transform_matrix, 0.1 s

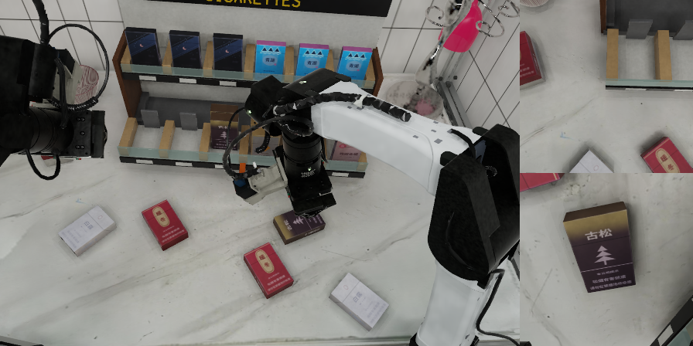R 290 -124 126, 8 -15 -99, 97 22 5, 84. L 333 240 235, 64 -5 -77, -7 -100 1, 71. Camera -120 3 742, 59 -7 -80, -5 -100 5
right matrix: -0.209 0.974 0.083 0.290 0.965 0.219 -0.146 -0.124 -0.161 0.050 -0.986 0.126; gripper: 0.084
left matrix: 0.768 -0.072 0.637 0.333 -0.048 -0.997 -0.055 0.240 0.639 0.011 -0.769 0.235; gripper: 0.071

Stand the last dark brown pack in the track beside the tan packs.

right matrix: -0.362 0.926 0.108 0.289 0.900 0.377 -0.219 -0.110 -0.244 0.017 -0.970 0.103
left matrix: 0.856 -0.080 0.511 0.283 -0.068 -0.997 -0.041 0.294 0.513 0.000 -0.858 0.223; gripper: 0.072
